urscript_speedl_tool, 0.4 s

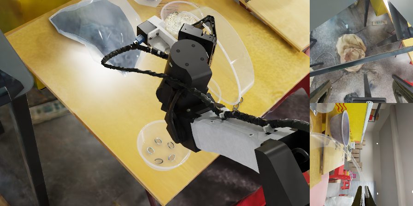R 166 569 575, 39 -4 92, -7 -100 -2, 6. L -282 523 303, -16 89 43, 94 1 34, 93. Camera 835, 9 83 56, 99 -11 0

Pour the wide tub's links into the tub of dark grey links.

speedl(in_tool([-0.003, -0.006, 0.010, 0.09, 0.02, 0.03]), a=5) # right
rq_move(252) # right
speedl(in_tool([0.000, 0.000, 0.000, 0.00, 0.00, 0.00]), a=5) # left
rq_move(0) # left
